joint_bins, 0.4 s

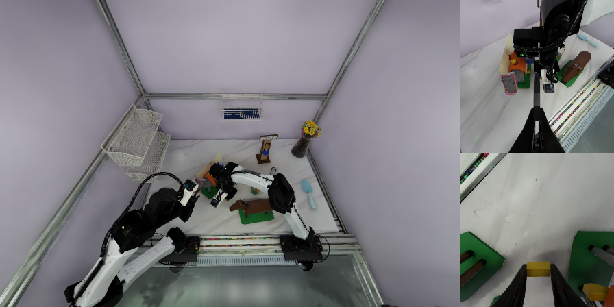R joints 56 128 110 -70 -11 -88, 224 80 69, -15 13 -98, 60 80 1, 32. L joints -41 31 60 -69 -2 -1, 128 203 281, 61 -48 -64, -62 -78 -1, 6. Camera -125 63 892, 63 -2 -77, -1 -100 1

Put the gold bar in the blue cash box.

123 123 157 114 125 180 1 128 128 128 128 128 128 0
